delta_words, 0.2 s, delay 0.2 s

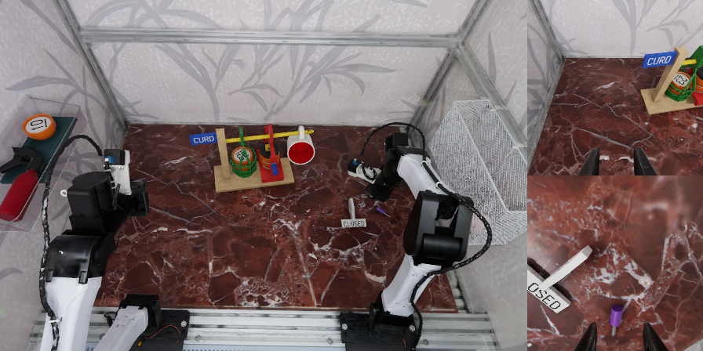R 357 857 525, -4 98 19, 58 -13 80, 38. L -289 611 398, 1 49 87, 100 0 -1, 28. Camera 945, 1 82 57, 100 -1 0

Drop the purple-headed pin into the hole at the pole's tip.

R right 32 down 9 near 21 tipnear 12 cw 6 tipright 6 open 1 L right 0 open 1
